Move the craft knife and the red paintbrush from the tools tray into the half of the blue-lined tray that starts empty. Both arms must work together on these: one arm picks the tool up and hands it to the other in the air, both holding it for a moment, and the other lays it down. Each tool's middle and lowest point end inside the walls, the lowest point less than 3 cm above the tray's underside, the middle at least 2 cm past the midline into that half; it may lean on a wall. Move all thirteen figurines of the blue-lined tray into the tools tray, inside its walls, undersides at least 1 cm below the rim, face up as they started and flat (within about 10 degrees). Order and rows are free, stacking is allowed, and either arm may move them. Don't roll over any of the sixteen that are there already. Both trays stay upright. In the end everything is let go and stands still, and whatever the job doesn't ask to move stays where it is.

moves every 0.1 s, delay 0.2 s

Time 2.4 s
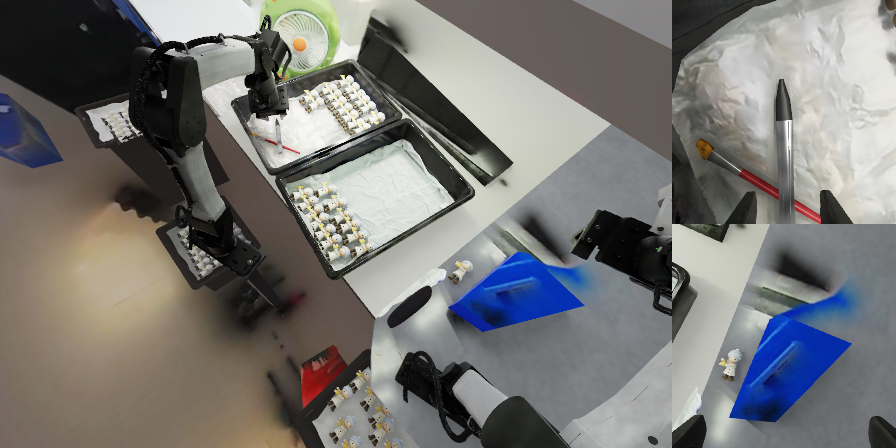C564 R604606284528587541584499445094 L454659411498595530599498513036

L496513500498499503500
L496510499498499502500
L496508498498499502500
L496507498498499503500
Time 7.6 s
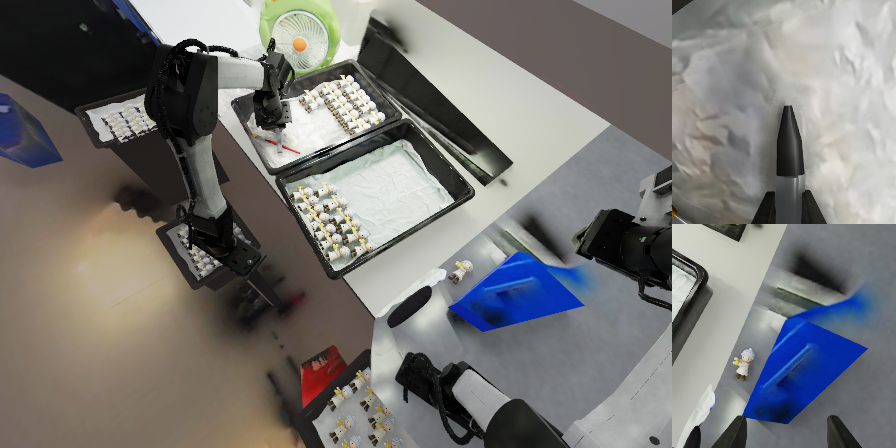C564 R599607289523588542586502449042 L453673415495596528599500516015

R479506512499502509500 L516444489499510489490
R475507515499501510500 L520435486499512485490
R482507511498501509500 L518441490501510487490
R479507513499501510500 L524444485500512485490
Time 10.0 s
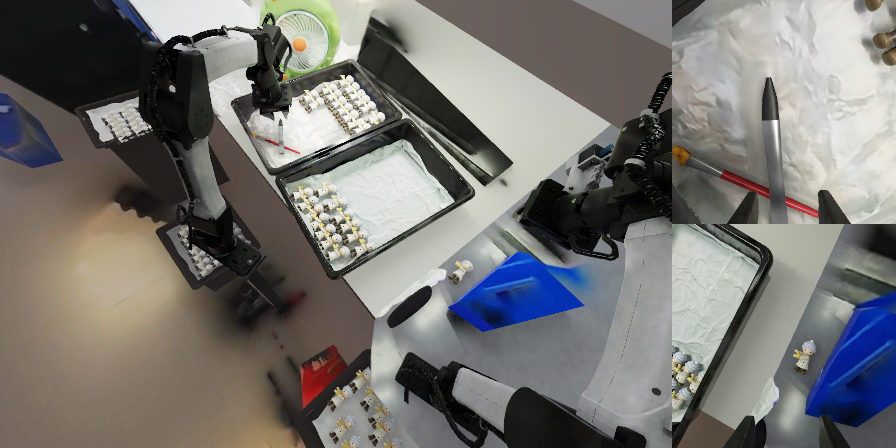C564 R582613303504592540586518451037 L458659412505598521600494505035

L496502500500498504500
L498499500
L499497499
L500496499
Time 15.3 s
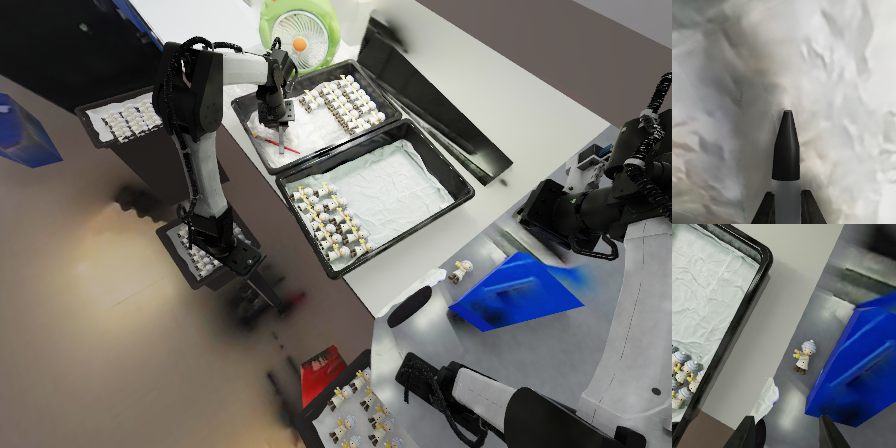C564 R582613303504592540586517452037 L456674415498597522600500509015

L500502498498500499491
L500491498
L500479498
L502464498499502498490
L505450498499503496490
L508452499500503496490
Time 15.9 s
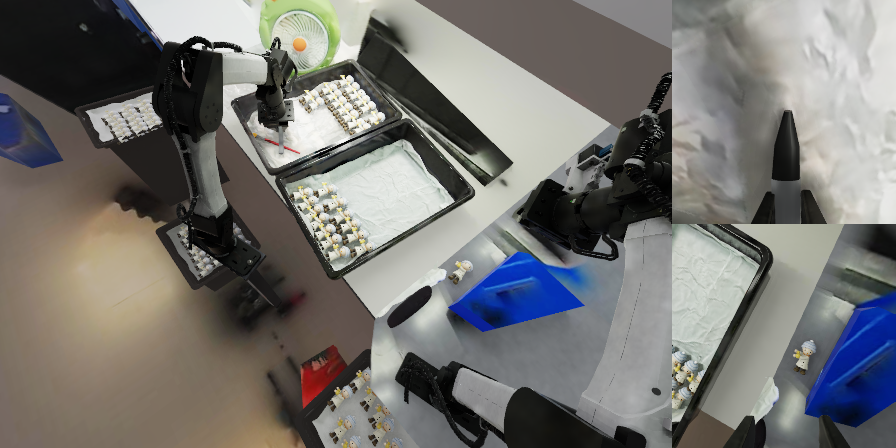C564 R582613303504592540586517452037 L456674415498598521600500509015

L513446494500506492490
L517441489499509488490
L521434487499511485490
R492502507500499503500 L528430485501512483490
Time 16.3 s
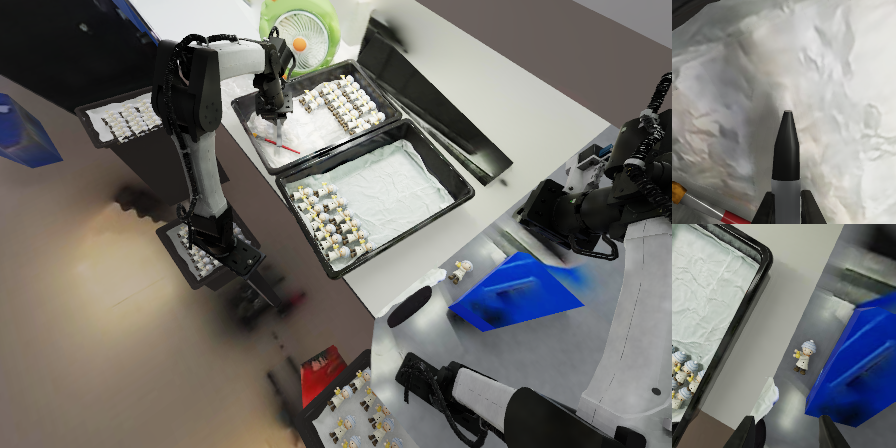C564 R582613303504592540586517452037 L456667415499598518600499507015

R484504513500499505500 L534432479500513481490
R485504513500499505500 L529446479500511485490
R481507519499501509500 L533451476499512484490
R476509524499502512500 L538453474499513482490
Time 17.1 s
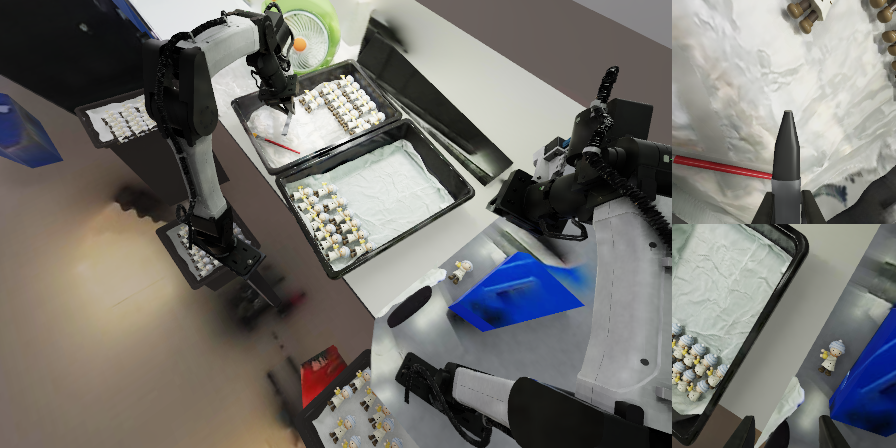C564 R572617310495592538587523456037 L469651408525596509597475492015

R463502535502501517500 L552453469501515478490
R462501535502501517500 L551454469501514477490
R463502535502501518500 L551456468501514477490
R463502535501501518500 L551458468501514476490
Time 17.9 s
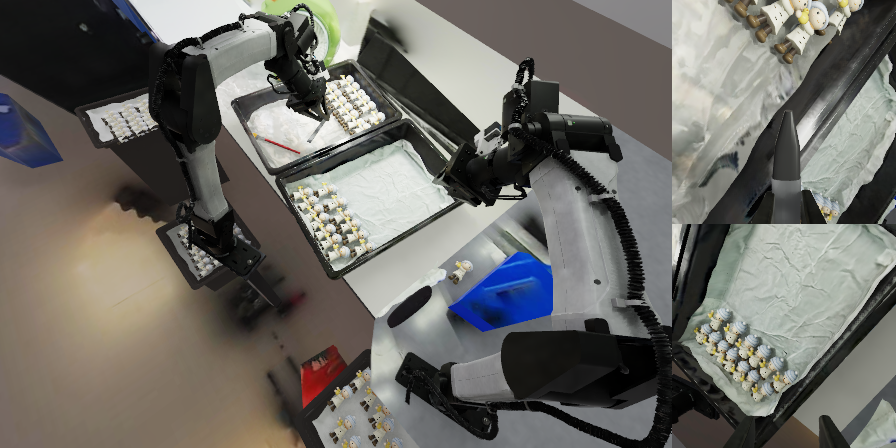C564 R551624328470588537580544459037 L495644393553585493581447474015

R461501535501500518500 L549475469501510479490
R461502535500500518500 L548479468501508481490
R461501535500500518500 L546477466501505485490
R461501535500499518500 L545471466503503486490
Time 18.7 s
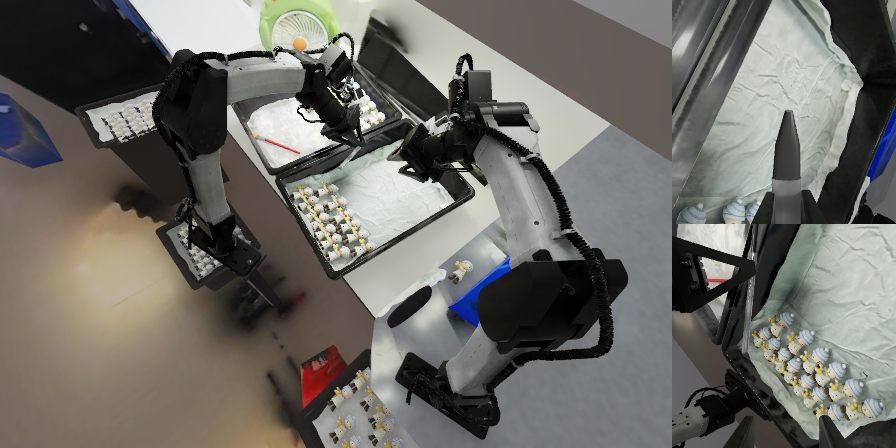C564 R530630346448578535568563462037 L518649375564574480566433465015

R474510521500501508500 L509469497504499492490
R478512518500501506500 L506469498504499493490
R482514516499502506500 L505470497504500493490
R484516515499501505500 L505470496504500493490
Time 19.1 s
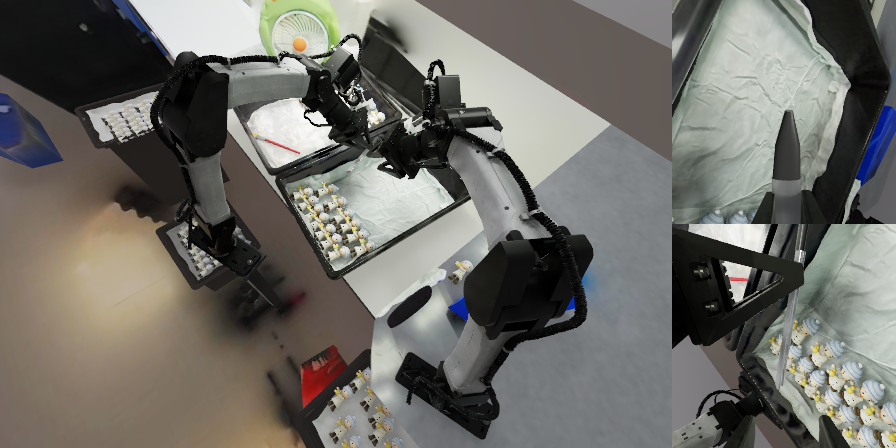C564 R520634352443574535564567463037 L522648373566572481565432466015

R484521512497501504500 L505473496504501494490
R486522510496501503500 L505480497503501495490
R488521509496501503500 L504490498501501497490
R492518507497501503500 L504496500
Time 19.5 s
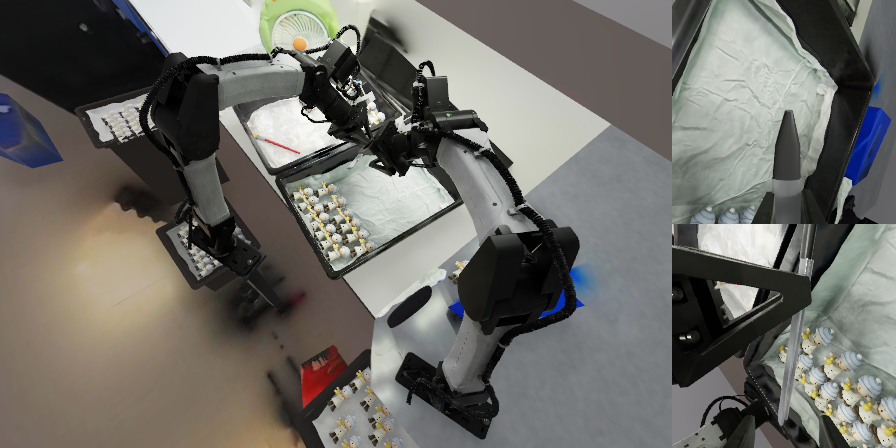C564 R516636355441572537563569465037 L522642373569570484562430465015

R494517507497502502500 L503497500
R494516506497502502500 L503497500
R492516507496502502500 L502497500
R492519507496501502500 L502497500
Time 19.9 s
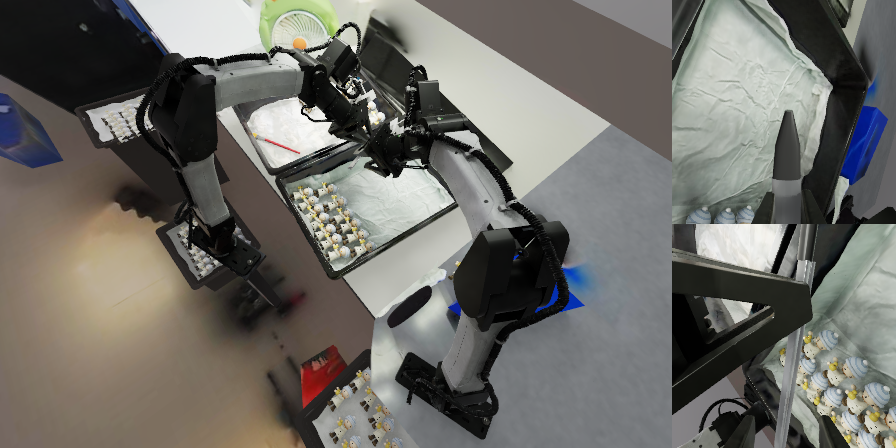C564 R514639356440571537562570465037 L522641372570570484562430464015

R493520506496502501500 L502498500
R496516506496502501500 L502498500
R498512505497502501500
R500512505497502501500
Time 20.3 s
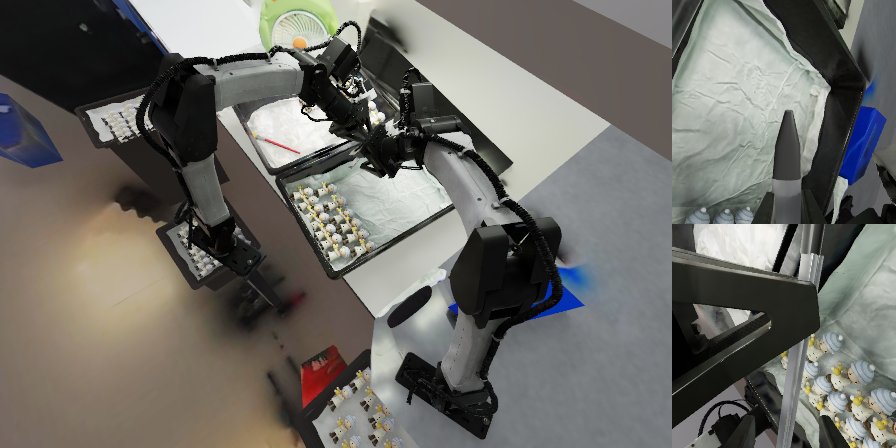C564 R512641357440571536562570465037 L523640373570569484561430464015

R500512504497502501500
R500512504497502501500 L500502499
R500511503497502501500 L499502500
R500508501497501500469 L499502500
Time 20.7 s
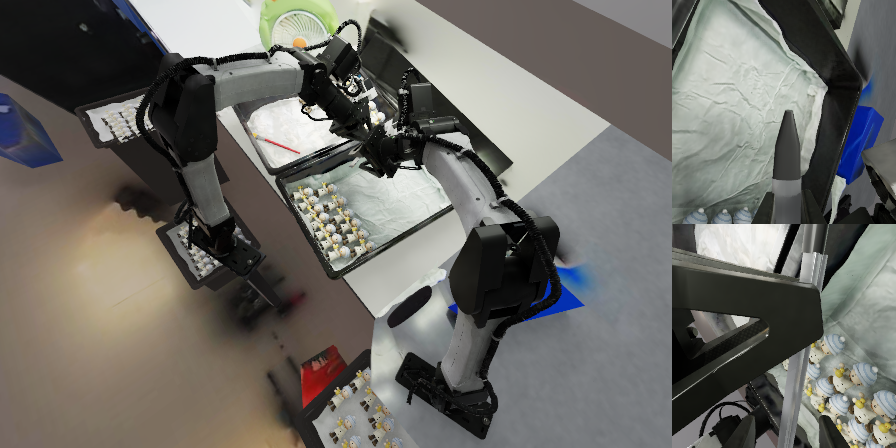C564 R511641358440571537561571465037 L523640372571569484560429464015

R501503500498500500469 L500502500
R501500500499500500486 L499503500
R504503498 L499502500
R504504498 L499502500
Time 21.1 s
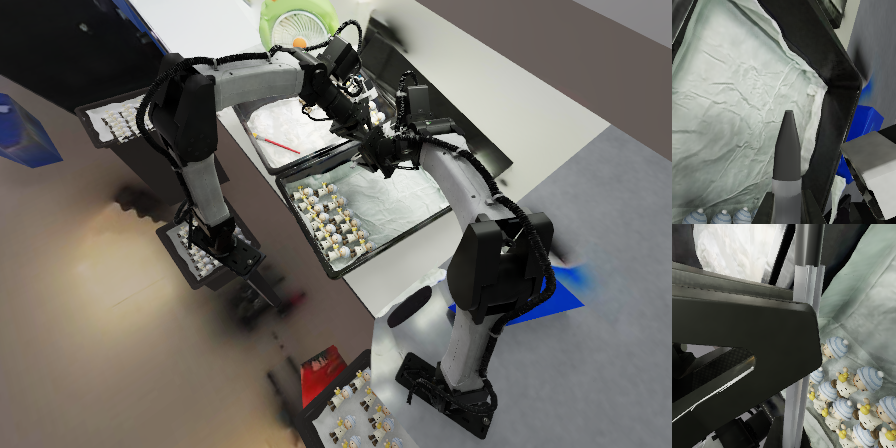C564 R510643359438570536560571463005 L523640372571569484560429464015

R503503498 L499502500
R502503497 L499502500
R502503497 L499502500
R502503497 L499502500
R501502498 L499502500
R501502498 L499502500
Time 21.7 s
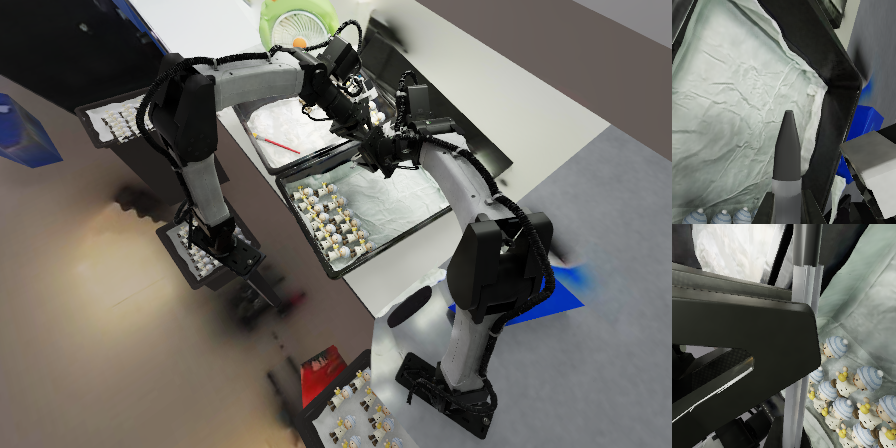C564 R510643359439570536560571463005 L523640372571569484560429464015

R501502498 L499502500
R501502498 L499502500
R501502498 L499502499
R501502498 L500502499
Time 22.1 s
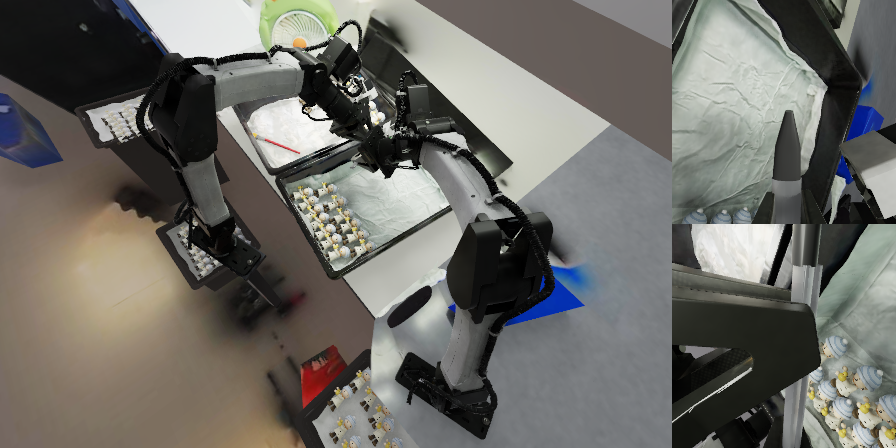C564 R510643359439570536560571463005 L523640372571569484560429464015

R501502498 L499502499
R500502498 L499502500
R500502499
R501502499
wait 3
L500501499500500501521
L500501499500500501521
L499501500500500501517
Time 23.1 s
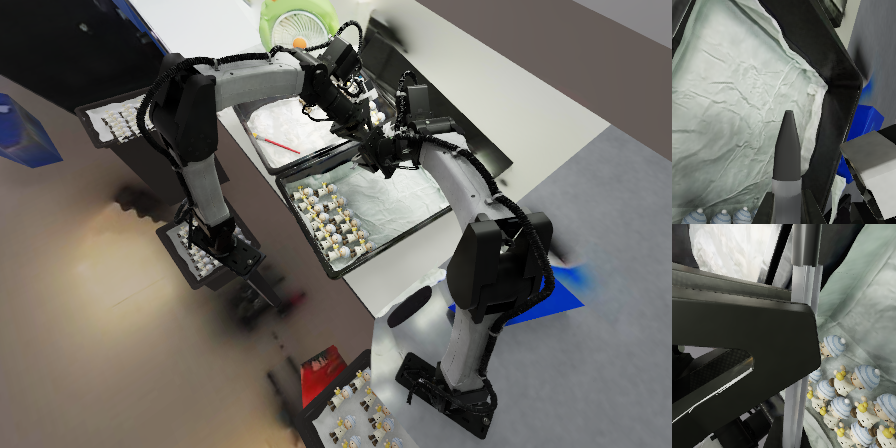C564 R511643358440572535561570462004 L523640372571569483560429464017

R496492505504500503500
R496489506505500503500
R496489507505500503500
R505492503506500503500 L491494502
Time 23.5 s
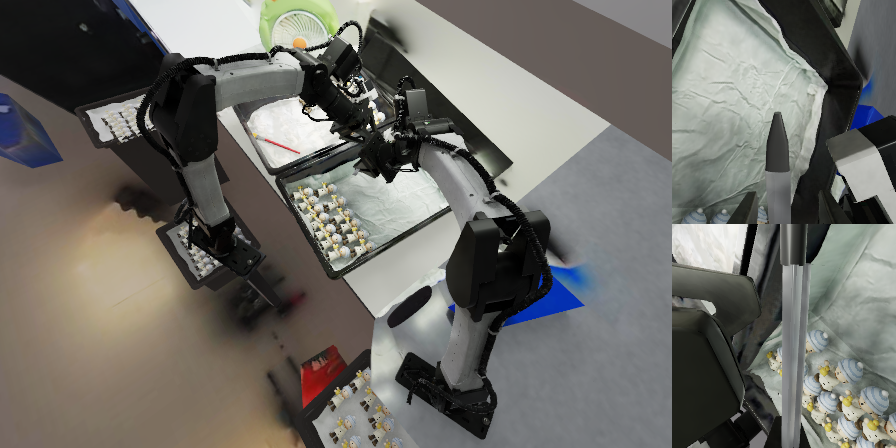C564 R512647356442575532563566459004 L523640372571569483560429464035

R513498498505500503500 L482487506
R523505492501502498500 L472478509501502500500
R532500493500503493500 L466468512503503499500
R535493496501504489500 L463464512507509498500
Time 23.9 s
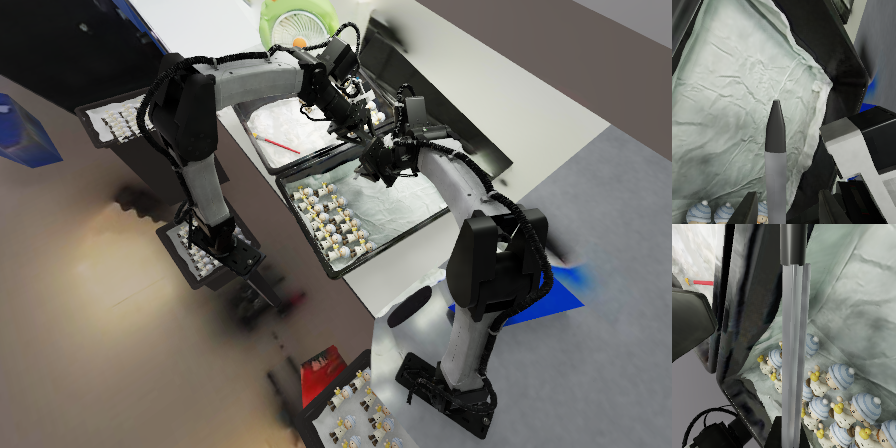C564 R513652355442576531563565457004 L520641373569570482563430466035

R538498493498505485500 L460465508509514499500
R541502490496506482500 L464473504512520500500
R543506489494506481500 L468483500514523502500
R543510490493507479500 L471494498515526503500
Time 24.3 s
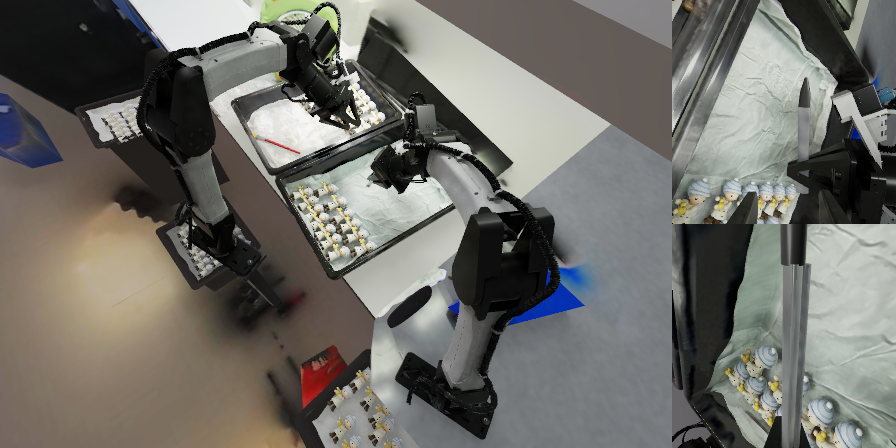C564 R523657354451582530567558453004 L510633380568571484562432460035

R542514490491508478500 L470502499515527504500
R535521493493506483500 L466505503516526505500
R530529494495504488500 L464505506517526505500
R523538495496503492500 L463506508518526506500
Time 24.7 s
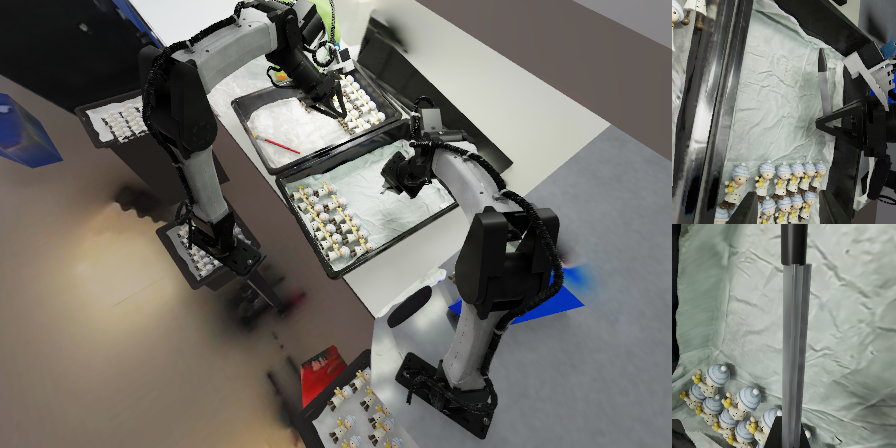C564 R533662352467591527572542445004 L502629382564574480551440438035

R516543496496502495500 L462509509519526506500
R510536501499501496500 L462512508517527508500
R507527504 L462514508516527509500
R506520505502501498500 L463515508515528510500
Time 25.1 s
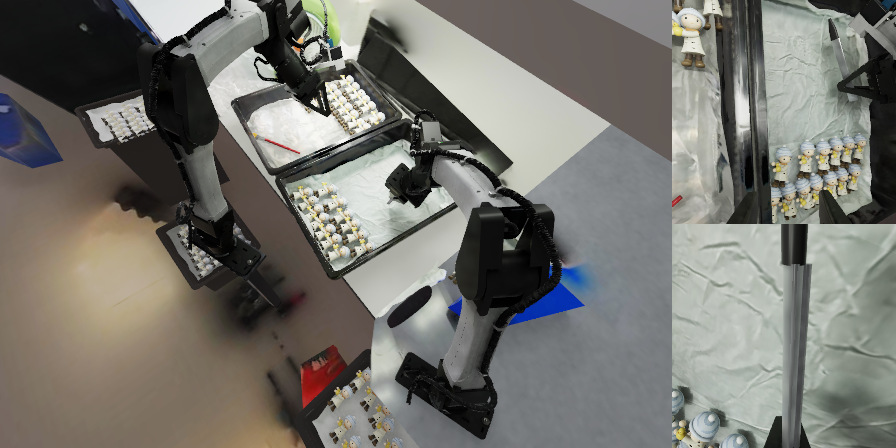C564 R538672349474594523573535442004 L493630385558579480537453420035

R506518505 L462517507513528512500
R506515504 L462518507513528512500
R506511502 L461519507512528513500
R506507501 L461520507511528513500
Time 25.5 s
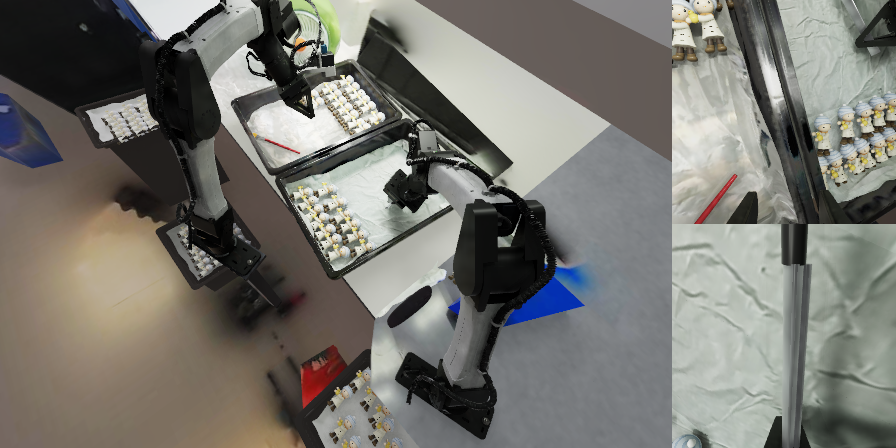C564 R538678350474594524574535442004 L484635389548586480519468407035

R506505500 L462520507511528514500
R506505499499501498521 L464521506511528514500
R506505499499501498521 L466521505510528514500
R504504499499501498512 L464526505510527513500
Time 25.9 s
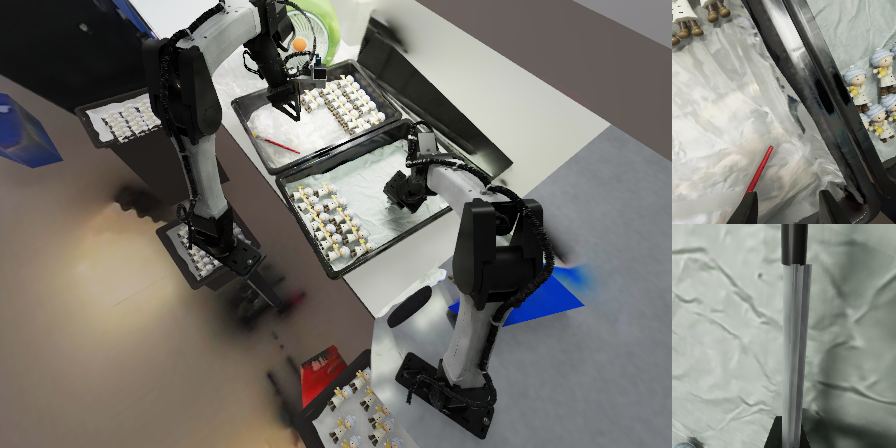C564 R538679350474593525574536443008 L475640392535592482498482402035

R503504499 L463531507510525512500
R503504499 L464537509511525511500
R503504498 L467536512514526510500
R505495496 L476534511514522508500
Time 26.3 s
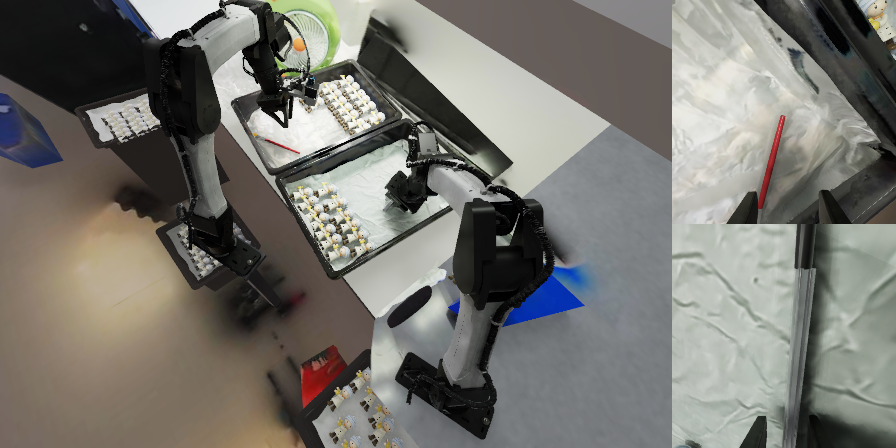C564 R538679351475593525574535442024 L467648393522596483476488404035

R507487494 L483530510513517506500
R508475491499500498513 L488515509511511504500
R510464489500500498513 L491502508509507503500
R509451485503499496507 L492494506508504502500
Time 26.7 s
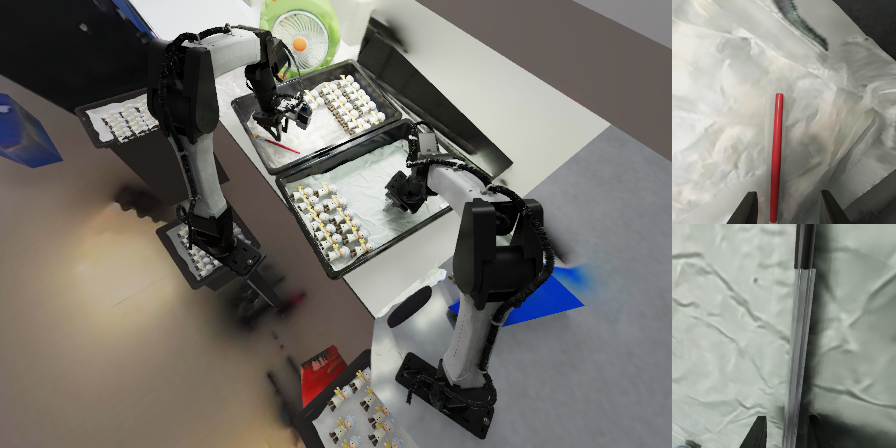C564 R538679351475593525574535443027 L461662394514598486459493409035

R505438485507497495500 L492493502505503502500
R498430487511495495500 L491493499504502503500
R494430487512494495500 L491494498503502503500
R494440485510494495500 L492495498502501503500
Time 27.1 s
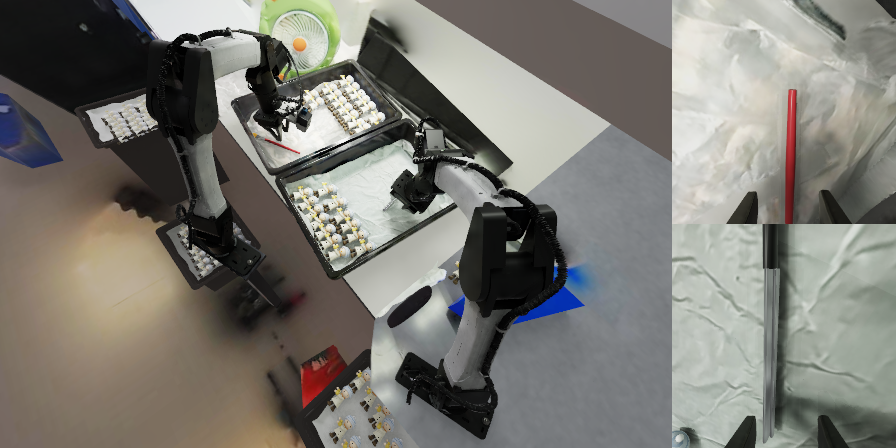C564 R543672348480595525575531442036 L461663396514599491456498410035

R491450484508494496500 L495497499
R489457484506494497500 L497500499
R489460485506495498500 L498501498
R490465488505496499500 L499501498
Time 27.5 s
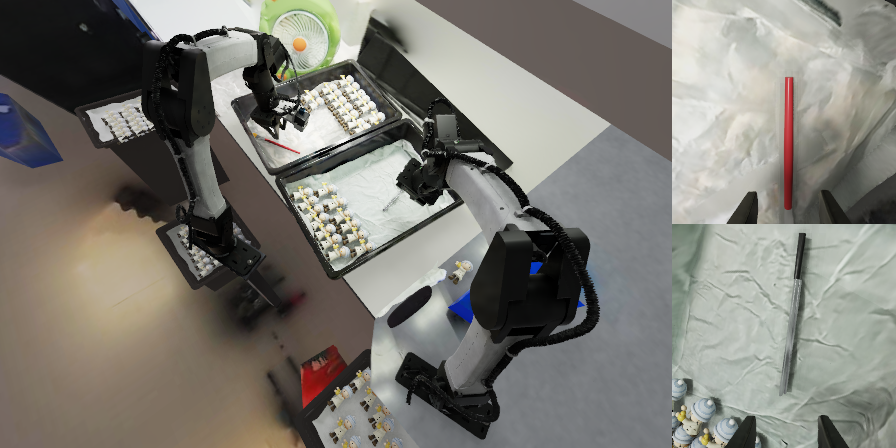C564 R544658346485593534579532447036 L459661396512599493455500411035

R490466489506496499500 L500501498
R489467489506496499500 L500501497
R489466490506496500500 L500501497
R489466490506496500500 L500501498
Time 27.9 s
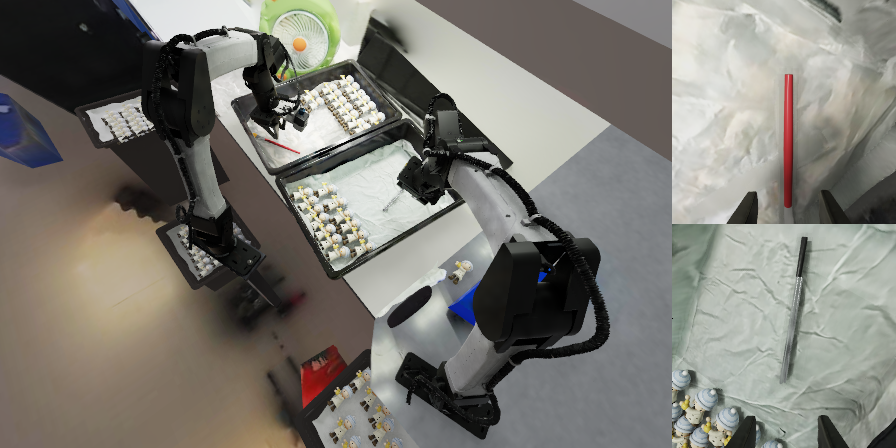C564 R544654345487593535581530449036 L459661396512599494455500411035

R489466490506496500500
R489466490506496500500
R489467491506496500500
R489470492505496501500
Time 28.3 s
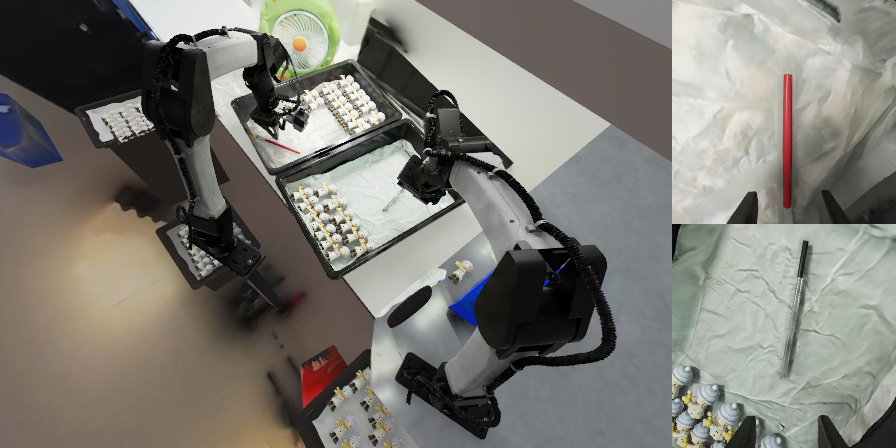C564 R544652344489592537582530450036 L459661396511599493455499411035

R490472493505497501500
R489473494505497502500
R489472495505497502500
R489473495505497502500
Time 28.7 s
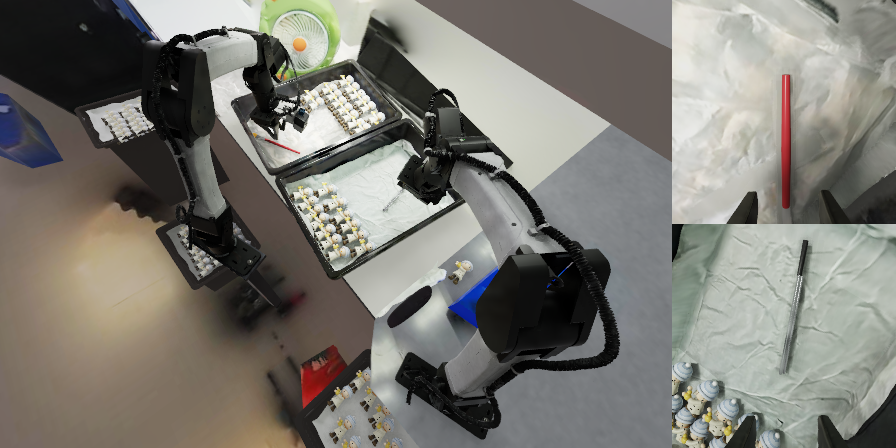C564 R544651343489592537582529451036 L459661396511599493455499411035

R490474496505497502500
R493479499505498502500
R496488501503499502500
R497497502
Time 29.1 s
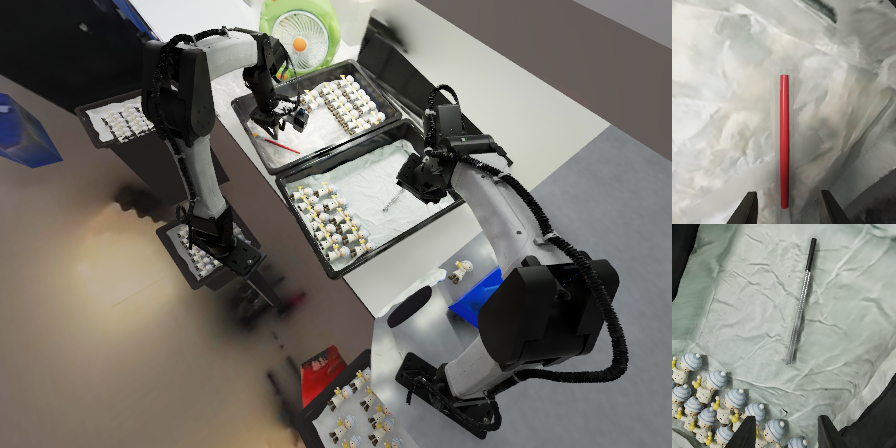C564 R542646341489591539583530453036 L459661396511599493455499411035

R498502501
R499502501
R499502501
R499502501
R499503501
R499503501
R499503501
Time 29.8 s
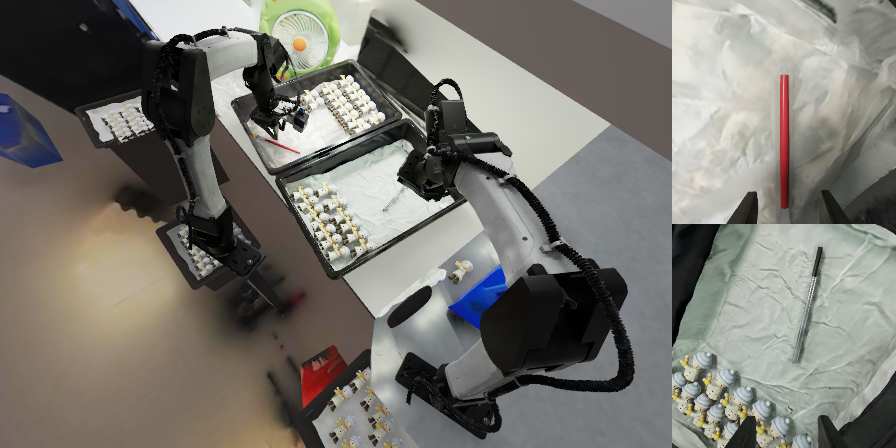C564 R542643342488590541583532454036 L459661396511599493455499411035

R500503501
R500503501
R500503501
R500503501 L500506501
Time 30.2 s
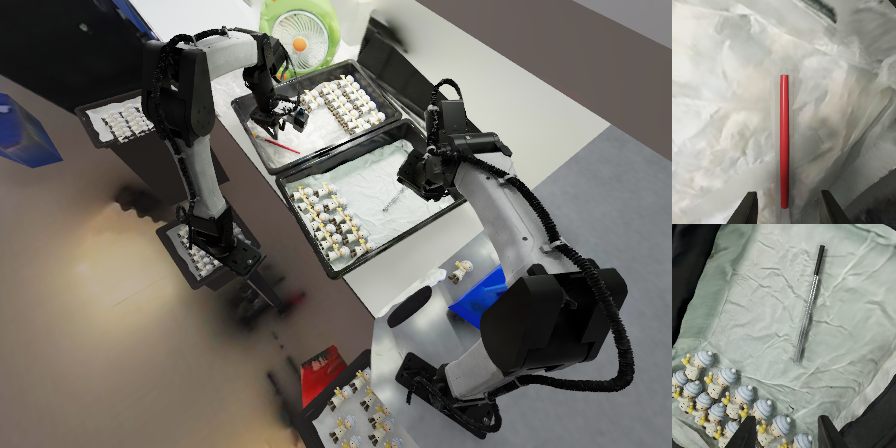C564 R542643342487590541583532455036 L459661396511599493455499411035

R500503501 L499512502500501500500
R500503501 L500519502
R500502501 L501526502
R500502501 L502529502
R500502501 L503529504
L504527505503501499500
L505527505503501499500
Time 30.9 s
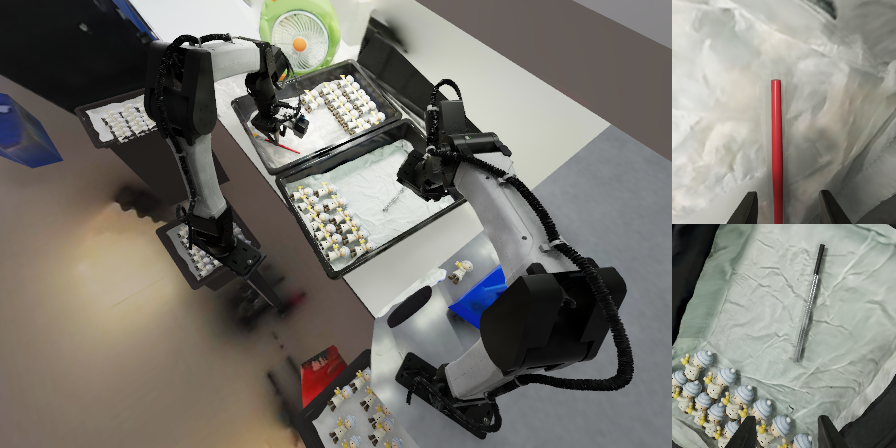C564 R542643342487590541583532455036 L458667395510599490455496411035

L504520505503501499500
L504514505
L503508505
L503507504
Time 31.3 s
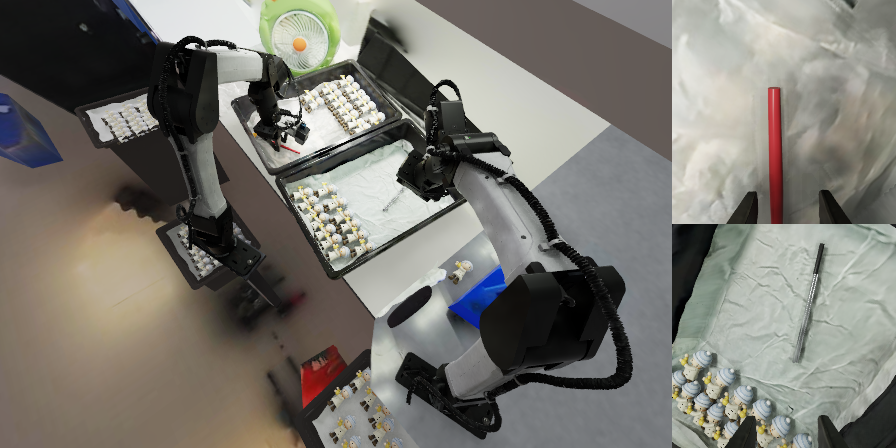C564 R542644342487591541583532454036 L458673395511599491455496411035

L502507503
L502507502
L502506501501500499470
L502504500500500500470
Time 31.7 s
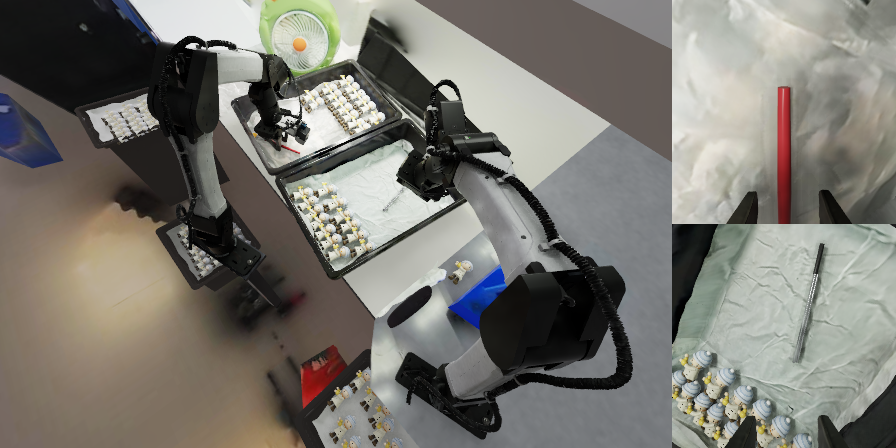C564 R542644342487591541583532454036 L459673396511599492455498411035

L502502501500500500485
hold
hold
hold
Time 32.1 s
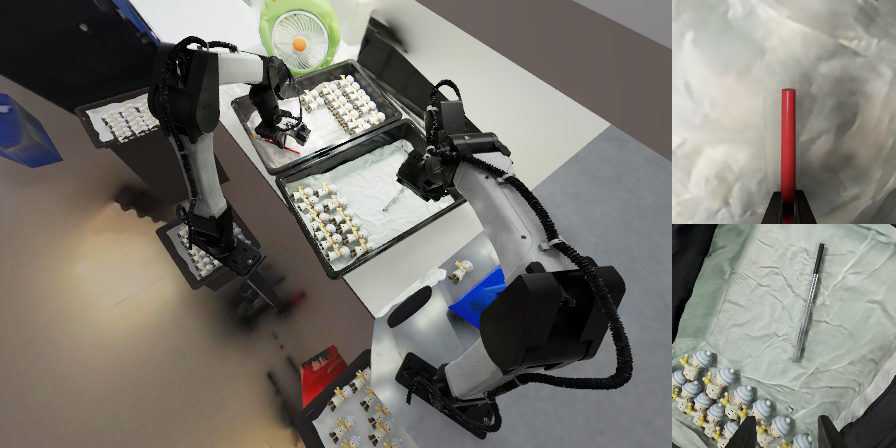C564 R542644342487591541583532454036 L459674396511599493454499411007

L501489500
L501478500
L506464499
L509452498
L508457495
L513458489498497499500
L518458485496495499500
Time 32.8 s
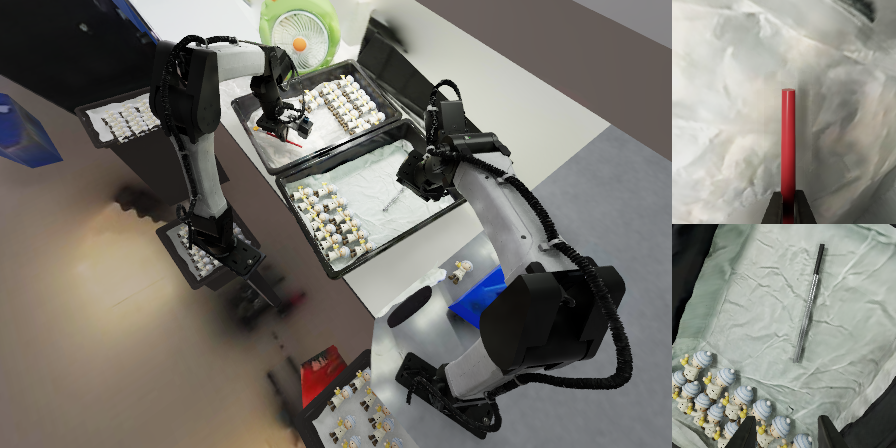C564 R542644342487590541583532455036 L462668398512599494453500412007

L520458486497494498500
L522459486495488495500
L520463484490482493500
L523462483488477491500
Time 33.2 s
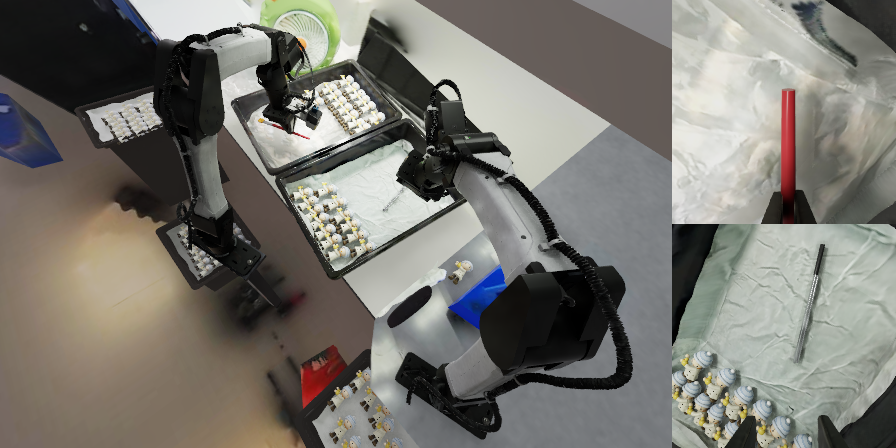C564 R542644342487590541583532455036 L468659397512599493455499411007

L528461483486476490500
L532463479484475490500
L534463478483475490500
L523471481487481493500
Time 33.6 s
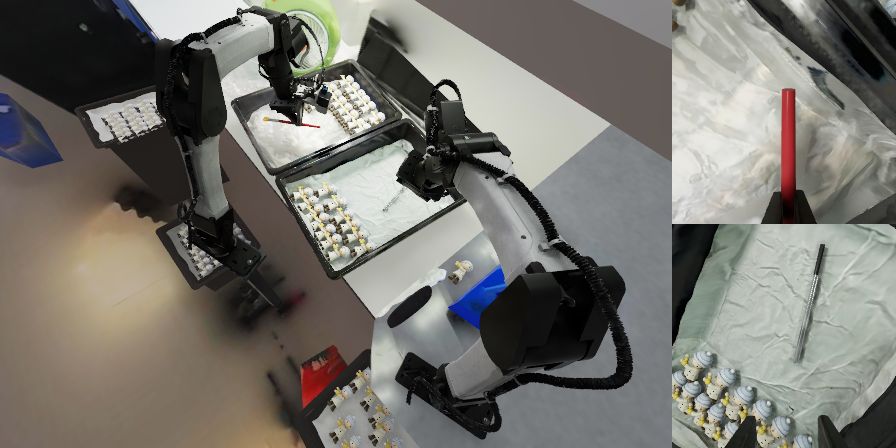C564 R542644342487590541583532455036 L476650395522597489472496404007

L523470482487480493500
L524469483486478492500
L528466484486477490500
L529466484486477490500
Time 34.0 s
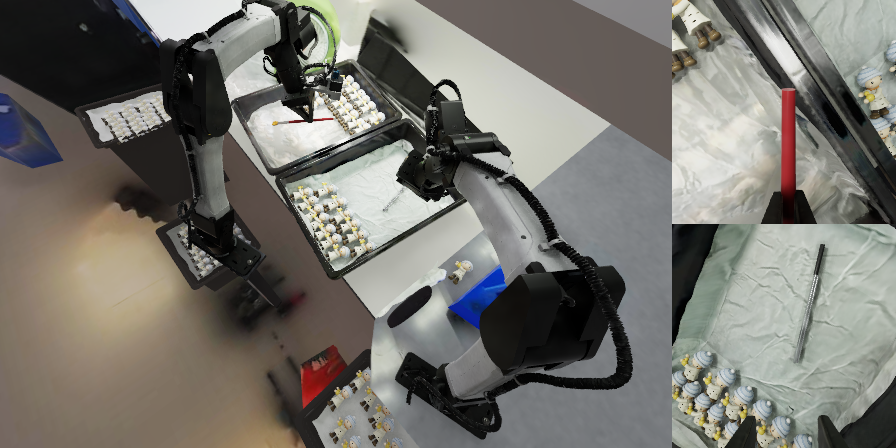C564 R542644342487590541583532455036 L484643392531594484490487401007

L529467483485477491500
L530465483484476492500
L531466483482476493500
L530468483480476494500
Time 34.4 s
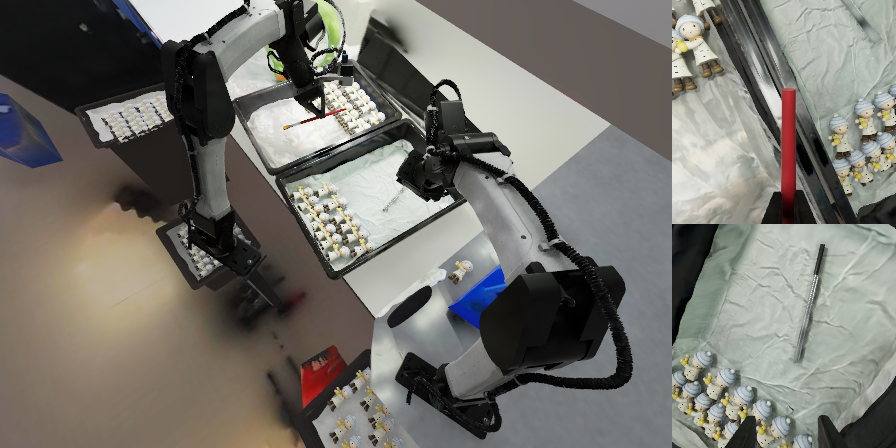C564 R542644342487590541583532455036 L493636389541589481509476403007

L527474483479476495500
L523477483478476495500
L520480485478476496500
L520482488479476495500
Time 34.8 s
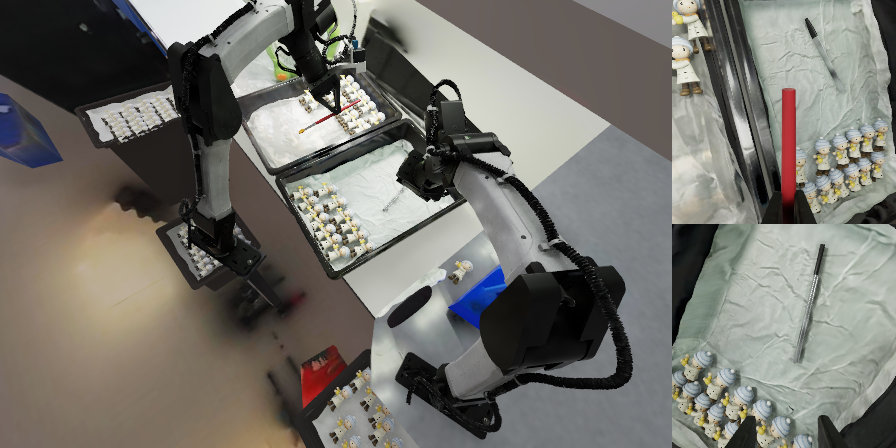C564 R542644342487590541583532455036 L502630385549584477528460412007

R496497502500499503500 L520488491481476495500
R492493504500498507500 L521494494482476494500
R485488507499497514500 L519505497483476494500
R480485508498496519500 L517507502486476493500
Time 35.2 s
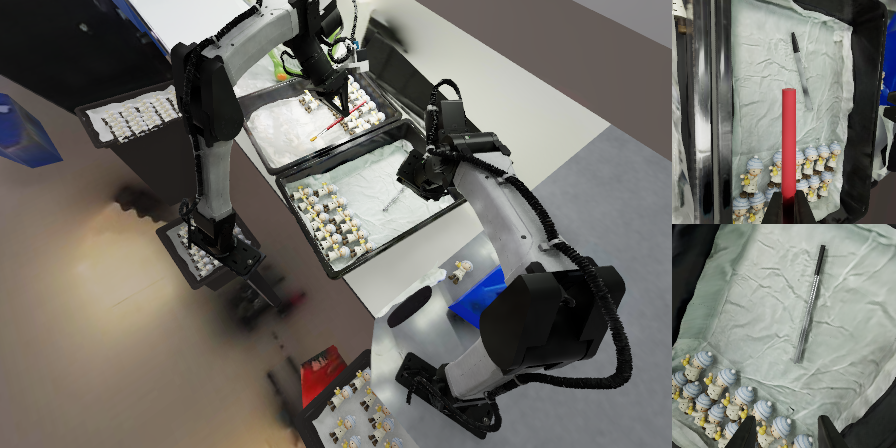C564 R541643342487590541583533455036 L507630382554579471546444432007

R476485506496495522500 L519505502490477491500
R478486503495495524500 L522502501493478490500
R478488501493495525500 L530493493498485490500
R476488501493494526500 L537485486503491489500
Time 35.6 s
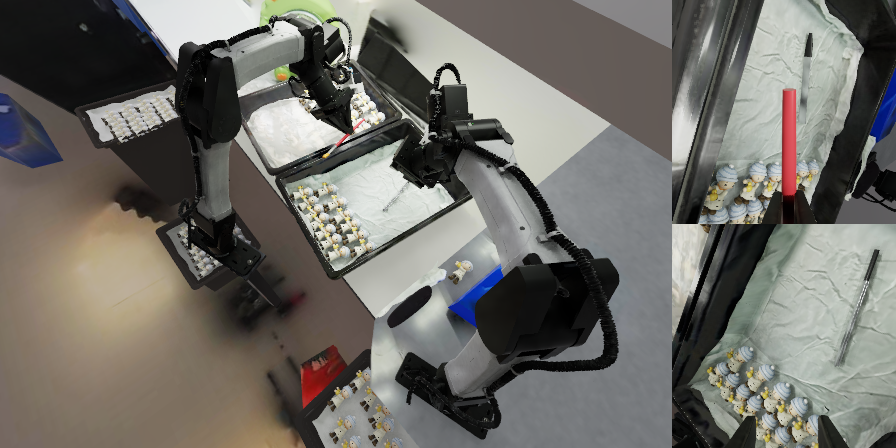C564 R535637348471585544579547461036 L510643380557576468563435457007

R474491502493494526500 L539477484506495489500
R473494502493494526500 L534475483506496490500
R472504504493496519500 L522473495506496491500
R471511509495498513500 L511475503507496492500
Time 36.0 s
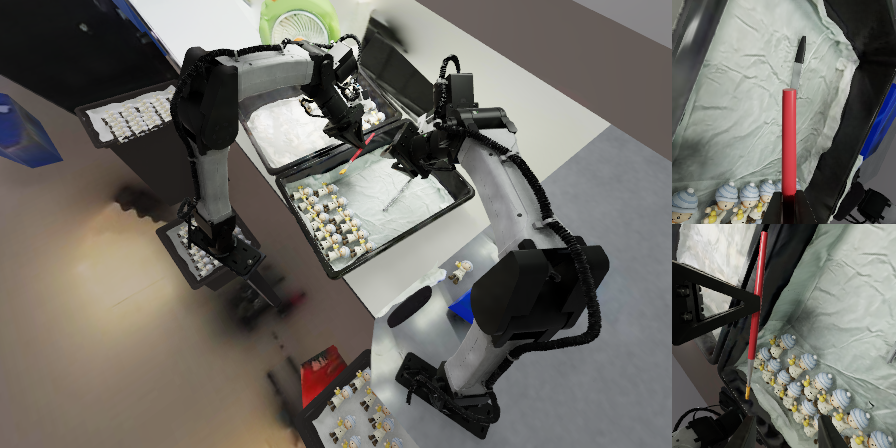C564 R528633351451577540570562464036 L519647372561573469565432465007

R478508508497500508500 L504476508507496493500
R478510508499500506500 L502477507507497494500
R478510507500499505500 L501477508507498494500
R482512507500499504500 L500477508507498494500
